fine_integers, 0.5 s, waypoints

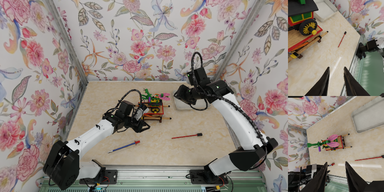R 324 -128 315, 51 33 -80, -17 -86 -47, 40. L 232 40 167, 14 -78 -61, -73 -49 47, 33. Camera -137 60 876, 64 -1 -77, 0 -100 1
32404,-12812,31456,-25971,4095,-6586,4010,23155,3968,16696,21265,-8593,5977,3265

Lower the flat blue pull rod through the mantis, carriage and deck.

32386,-12826,31447,-25976,4120,-6564,4022,15632,9179,12818,24739,-13375,2916,3312
